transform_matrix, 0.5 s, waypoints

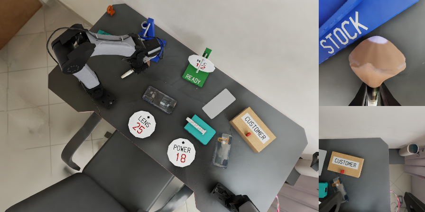R 278 -444 314, 47 1 -88, 1 -100 0, 92. L 219 333 19, 0 14 -99, -26 -96 -14, 19. Camera -6 7 952, 15 12 -98, 63 -78 0
right matrix: 0.881 0.012 0.473 0.278 0.010 -1.000 0.006 -0.444 0.473 0.000 -0.881 0.314; gripper: 0.092
left matrix: 0.966 -0.258 -0.002 0.219 -0.255 -0.956 0.144 0.333 -0.039 -0.138 -0.990 0.019; gripper: 0.019

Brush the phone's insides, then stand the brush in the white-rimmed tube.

left matrix: 0.981 -0.020 -0.194 0.154 -0.018 -1.000 0.010 0.295 -0.194 -0.006 -0.981 0.093; gripper: 0.001
